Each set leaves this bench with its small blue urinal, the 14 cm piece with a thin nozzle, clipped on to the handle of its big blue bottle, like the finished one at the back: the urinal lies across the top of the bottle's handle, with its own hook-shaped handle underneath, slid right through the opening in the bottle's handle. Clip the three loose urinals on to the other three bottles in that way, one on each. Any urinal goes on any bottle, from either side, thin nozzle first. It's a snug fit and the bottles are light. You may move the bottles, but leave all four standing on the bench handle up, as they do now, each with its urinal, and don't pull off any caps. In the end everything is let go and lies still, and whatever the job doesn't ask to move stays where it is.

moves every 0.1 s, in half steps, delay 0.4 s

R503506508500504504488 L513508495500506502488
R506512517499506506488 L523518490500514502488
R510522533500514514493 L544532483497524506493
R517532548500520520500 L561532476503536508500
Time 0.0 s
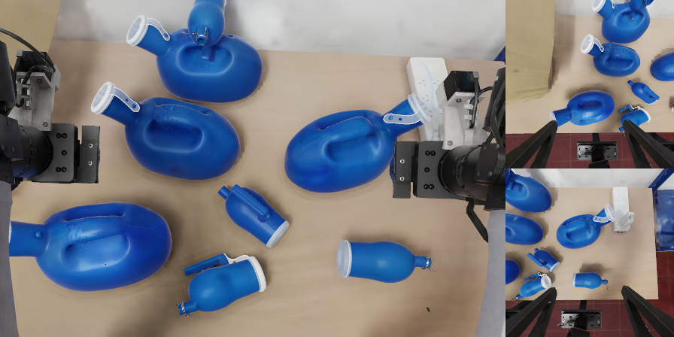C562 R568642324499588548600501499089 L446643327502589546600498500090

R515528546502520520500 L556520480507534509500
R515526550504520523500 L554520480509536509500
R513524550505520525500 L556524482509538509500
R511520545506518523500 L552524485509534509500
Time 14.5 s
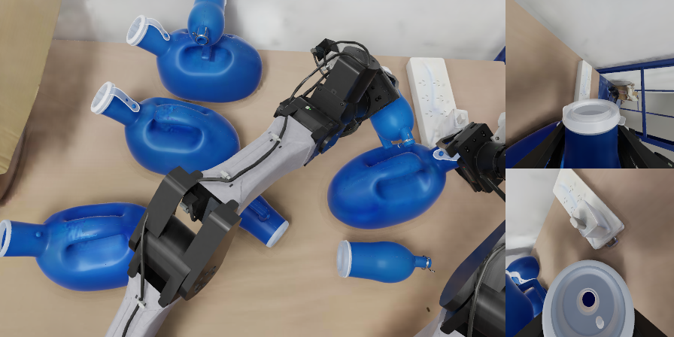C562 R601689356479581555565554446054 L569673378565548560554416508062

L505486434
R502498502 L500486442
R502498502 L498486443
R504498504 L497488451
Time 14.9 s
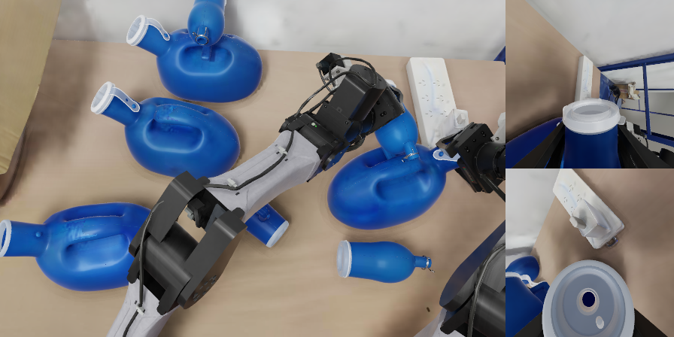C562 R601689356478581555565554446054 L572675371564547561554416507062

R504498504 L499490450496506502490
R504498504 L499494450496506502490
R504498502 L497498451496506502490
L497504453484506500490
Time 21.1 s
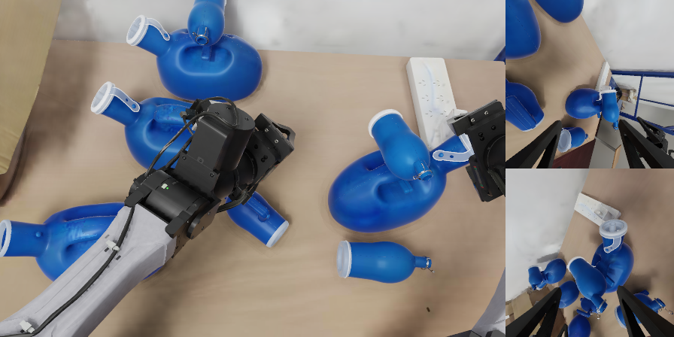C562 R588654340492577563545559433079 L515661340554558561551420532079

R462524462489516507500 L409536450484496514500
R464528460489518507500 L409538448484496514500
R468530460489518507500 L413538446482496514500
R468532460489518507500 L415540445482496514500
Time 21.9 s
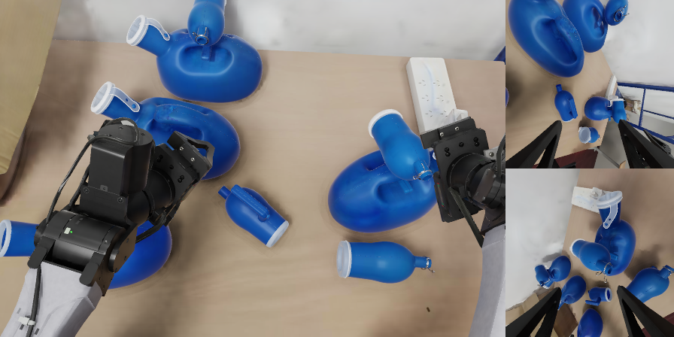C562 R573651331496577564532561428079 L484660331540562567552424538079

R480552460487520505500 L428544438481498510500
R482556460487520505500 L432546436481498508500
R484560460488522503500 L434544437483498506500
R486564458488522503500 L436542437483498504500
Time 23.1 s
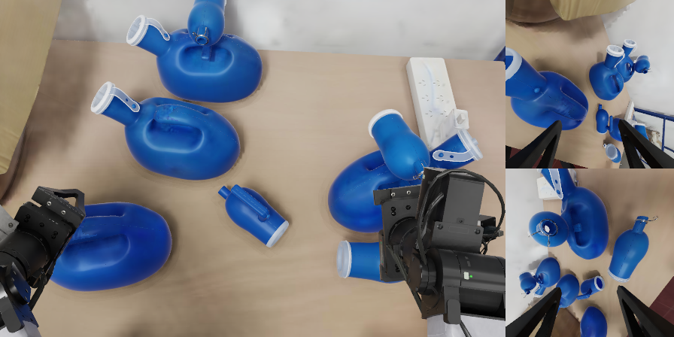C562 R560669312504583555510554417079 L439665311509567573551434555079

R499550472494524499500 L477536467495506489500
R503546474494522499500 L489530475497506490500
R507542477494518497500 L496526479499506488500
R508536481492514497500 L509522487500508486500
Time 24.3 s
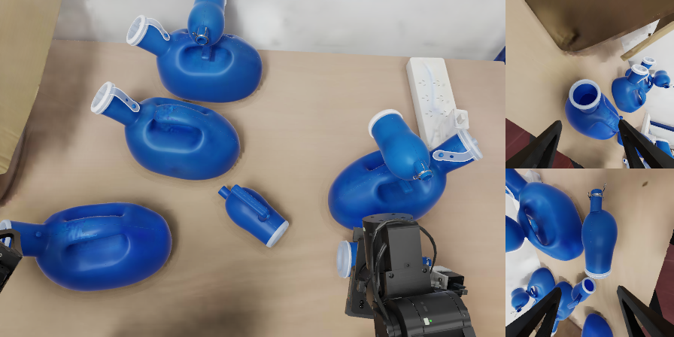C562 R555681303509585551492552415079 L420673302500570572552439559079

R509524495497504494500 L514514501501502486500
R511522495497504494500 L514514501501502486500
R511522495497504494500 L516514500502502484500
R509522495495502493500 L516514500502502484500
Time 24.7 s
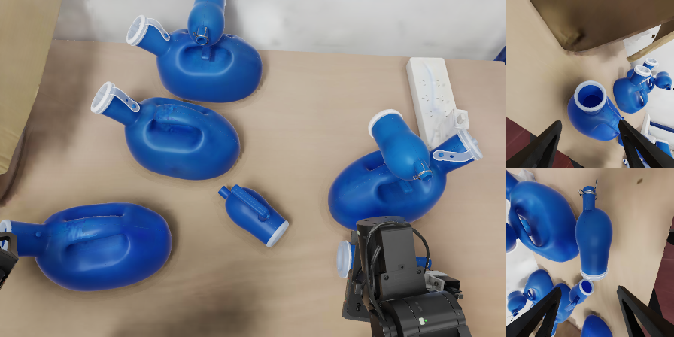C562 R555683302509586550491551414079 L418675301500570572551438560079

R507518495497502494500 L514512500500502486500
R504510498 L514508500499502488500
R504504498 L512504497499500492500
L510502497499500494500
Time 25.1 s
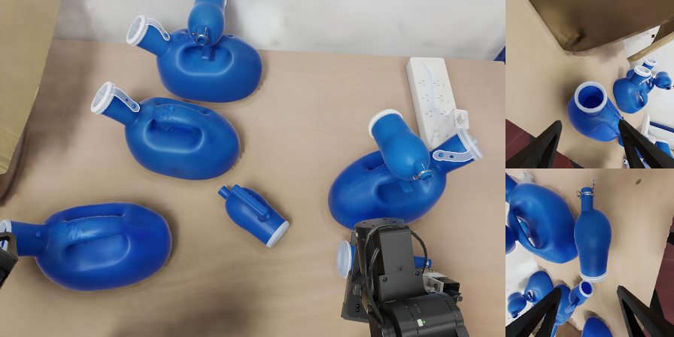C562 R555684302511586550490551414079 L419675302501569572551437559080

L508504497
L506502497
L502502498
hold
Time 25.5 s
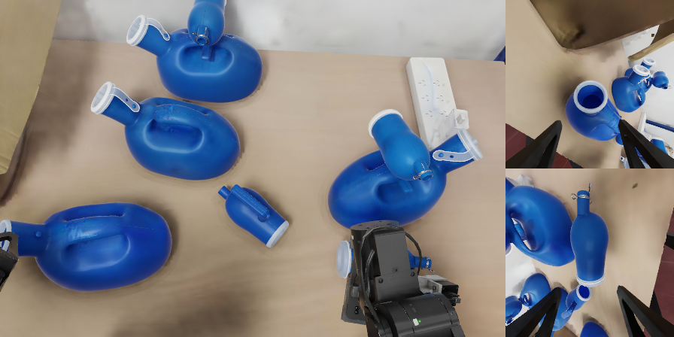C562 R556685302513586549491550414079 L419676302504569573549435558080

hold
hold
R502510504 L499506508
R503518508 L500514514
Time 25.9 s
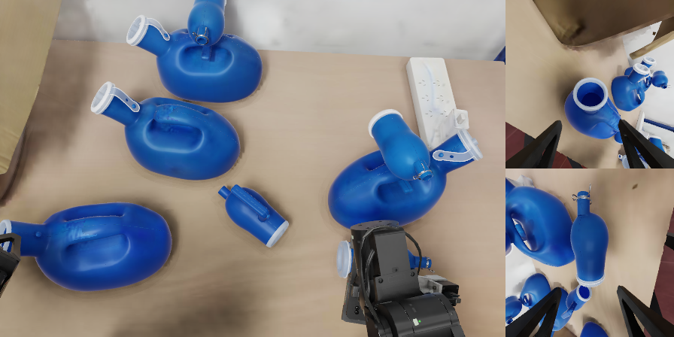C562 R556685302513586549491550414079 L420676302505569572548435559080

R506538521 L503528530
R507544529 L497534544
R503534528 L488524541501498508500
R497530532502494502500 L476516538503494512500
R495526532504494504500 L470512537503492512500
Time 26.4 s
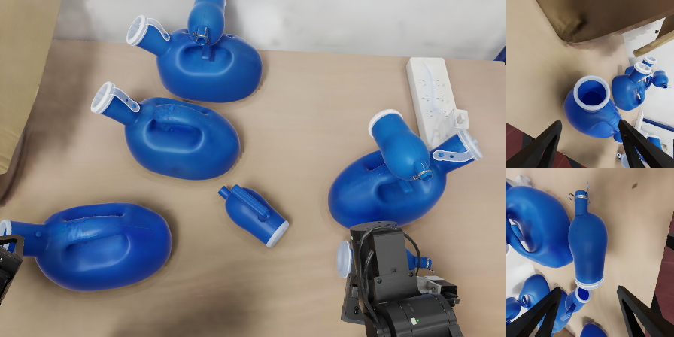C562 R557688302514586549490550414079 L422679302508569572546433559080

R495528528502494504500 L474516535503492510500
R493524523502494504500 L476516532501494510500
R491518523502492504500 L475512527501494510500
R492516521501492506500 L475508525501494510500
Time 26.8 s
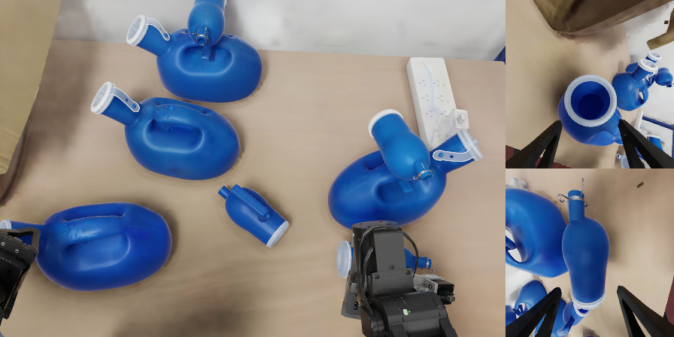C562 R559695306516586549489551414079 L424684308510569572546433558080

R494516517499494506500 L477508526501494510500
R492518515500494504500 L479508524501494510500
R492518515500494504500 L479510526501496510500
R491514513500494504500 L478506522501494510500
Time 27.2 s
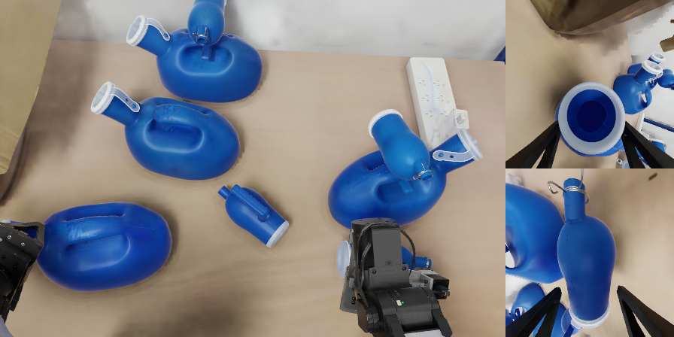C562 R559697308516585549490551415079 L424687310510569572546433559080

R491508511500494504500 L478502518501496510500
R491504507500494504500 L480498514503496510500
R491504505500494504500 L481496512503496510500
R492504503500494504500 L483496512501496510500
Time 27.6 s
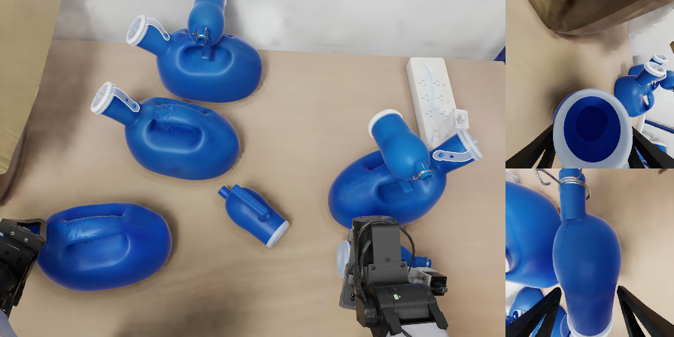C562 R559700309516586549490551415079 L424689312509569571545433559080

R492506501498494504500 L483496510501496510500
R494504501498494504500 L485496510501496508500
R496504500 L487496507501498506500
L494498503
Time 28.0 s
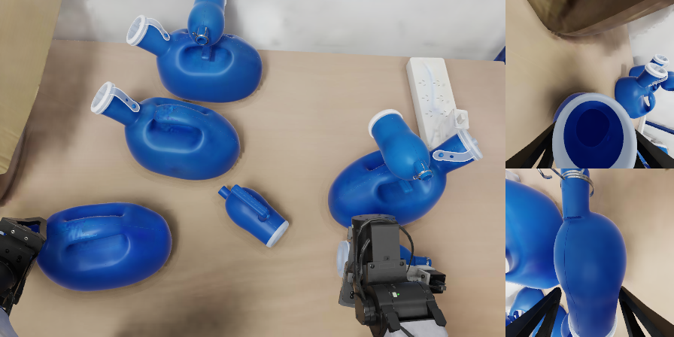C562 R559700310515585550490552415079 L423689313508569572546434559080

hold
hold
hold
hold
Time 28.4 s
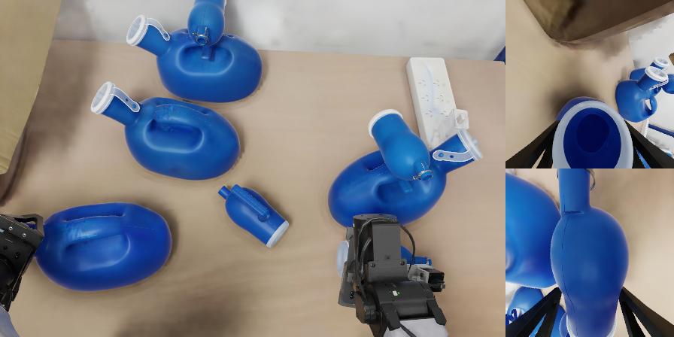C562 R558700310513586549491551414079 L421688314505569572547435559080

R500500500500502500460 L502500500500500500460
R500500500500502500460 L502500500500500500460
R500500500500502500460 L500500500500500500460
R500498500500502500460 L498504496498500502460
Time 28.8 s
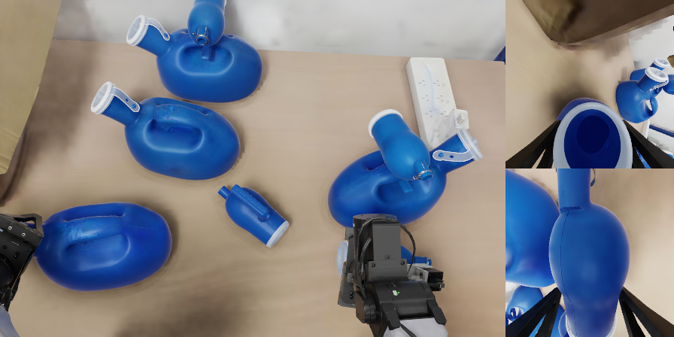C562 R558700310512586549492550414079 L421688314504569572547435559080

R500500500500502500460 L498504496498502502460
R502498500500502500460 L498504496498502502460
R490486501500496500490 L498504496
R480474500500490500490 L498504496
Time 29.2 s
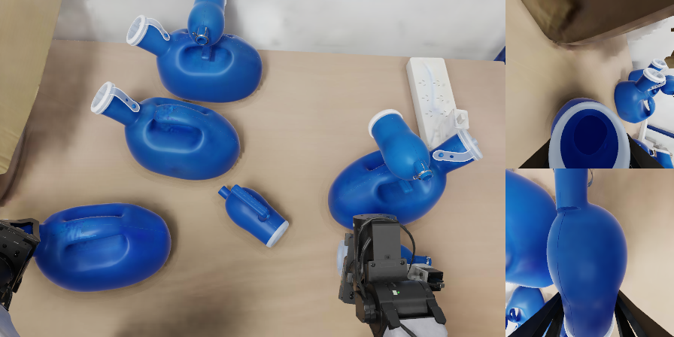C562 R558701310512586549492550414061 L421688314505568573546434559054

R452466497500476500490 L500504496
R430458496498462500490 L500504498
R442460498500470502490 L500502498
R442456496500468502490 L500502498
R435456491500464502490 L500502496
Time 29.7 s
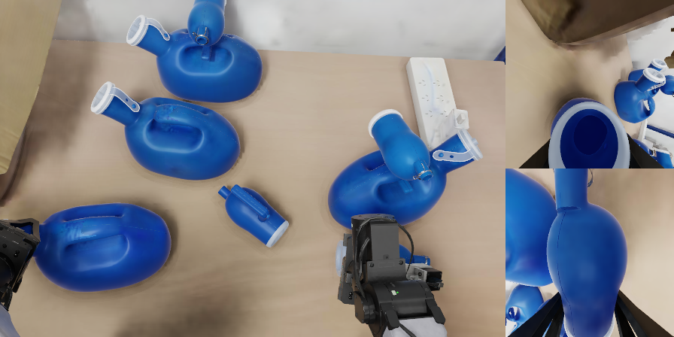C562 R556700310510587549496549413061 L421688314505568573546434559053

R439460491500466502490
R433456489500464502490
R431454487498462500490
R437456487498464500490
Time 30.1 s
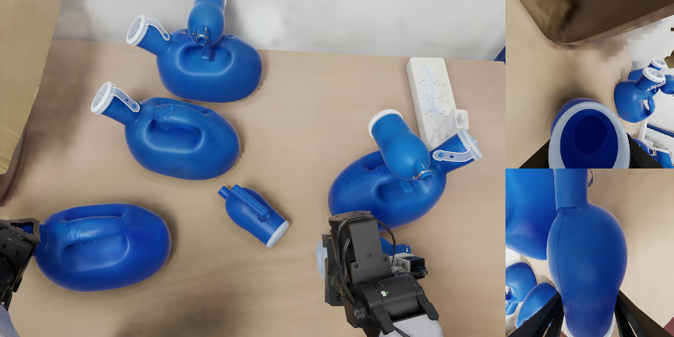C562 R544695309500587550513549414061 L421688315506568573547434558053

R433454487498464500490
R431456483498462500490
R435458483498464500490
R431456485500462500490
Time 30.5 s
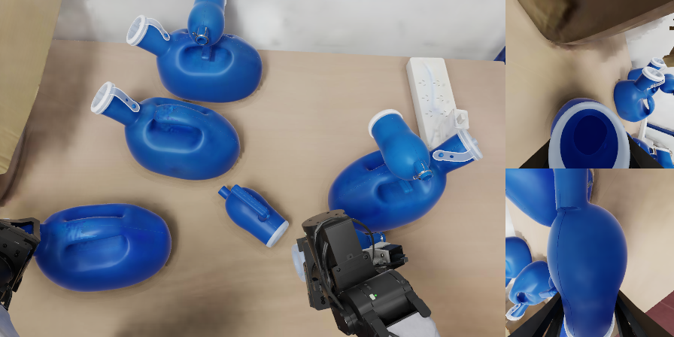C562 R535691308491587549526550417061 L421688315506568573547433558053

R427456484498460498490
R431458485500464500490
R427458482500462500490
R426460480500460500490
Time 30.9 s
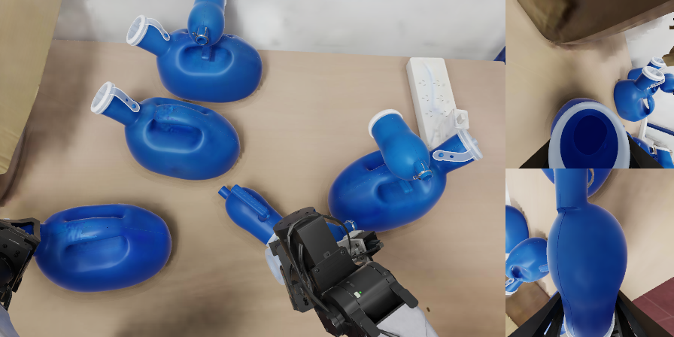C562 R525687306483587546539549422061 L422688315506568573548434558053

R432462481500462500490
R426462480500462502490
R422464478500460502490
R426466478500462502490
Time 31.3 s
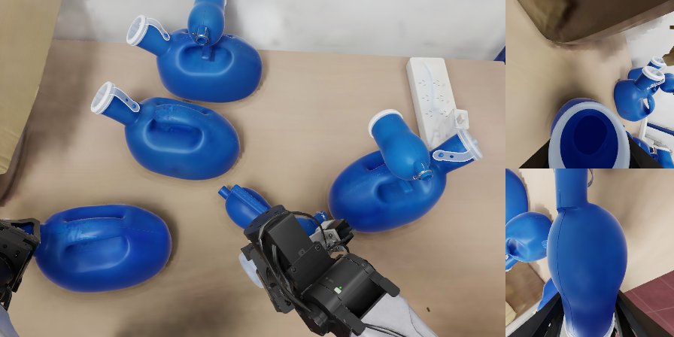C562 R513683304476588542554548431061 L422688315506568573548434558053

R424468476502460502490
R420466473502458502490
R424466476502460502490
R418466473504460504490
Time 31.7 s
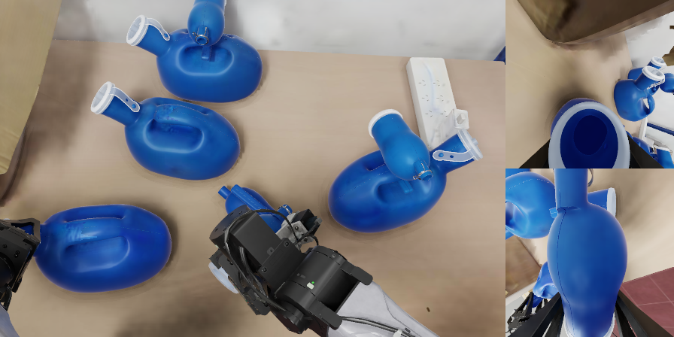C562 R502680301469588536566547441061 L422688315506568573548434558053

R417466471504458504490
R425468472504460504490
R419464471503458506490
R417462467503456506490
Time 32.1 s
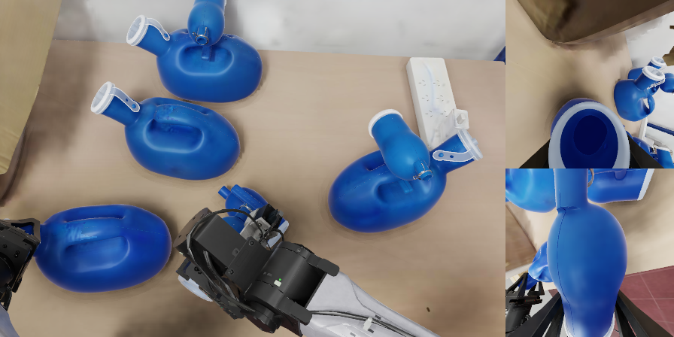C562 R490678297463588529577546455061 L422688315506568573548434558053

R423464468503460506490
R419466463503458506490
R418470461503456506490
R425470466503460506490
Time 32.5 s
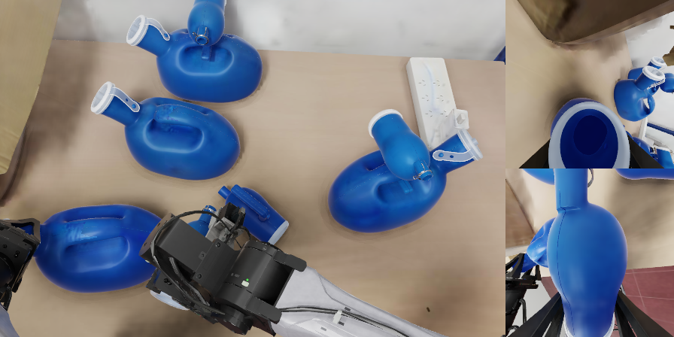C562 R479676293458588522583547470061 L422688315506568573548434558053

R427478468501460506490
R435482473501464506490
R434486475501466506490
R440486475501470508490
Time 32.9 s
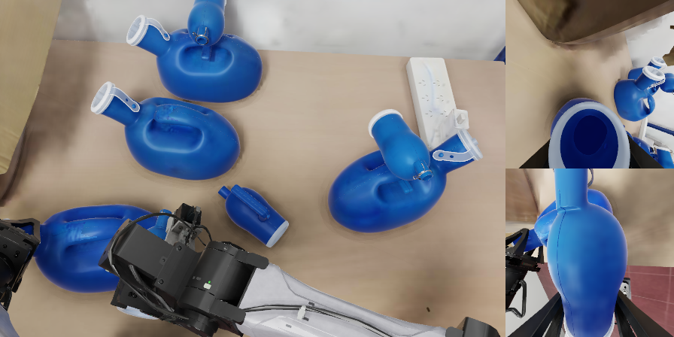C562 R469674288455588515587547484061 L422688314506568573548434558053

R450482481501474508490
R453480487501478510490
R456480493501480510490
R458482496501482510490
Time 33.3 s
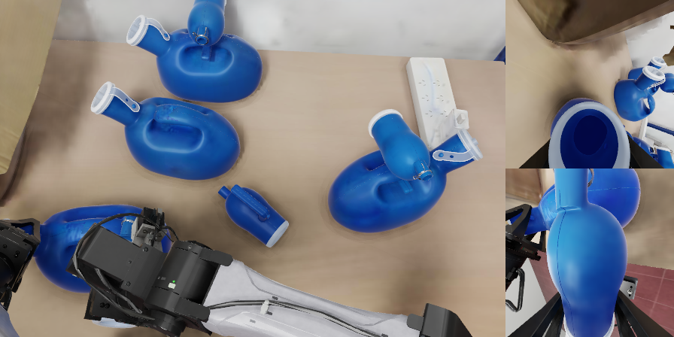C562 R461676285454589508589546497061 L422688314506568573548434558053

R460484498501484510490
R460482500503484510490
R460482500503486510490
R462480500503486512490
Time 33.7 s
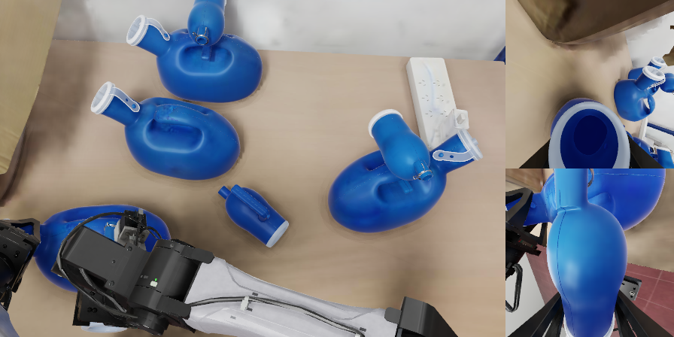C562 R458676285454589505589546502061 L422688314506568573548434558053

R468480499501488510490
R472480499501490510490
R474478499501492510490
R478478498501494510490
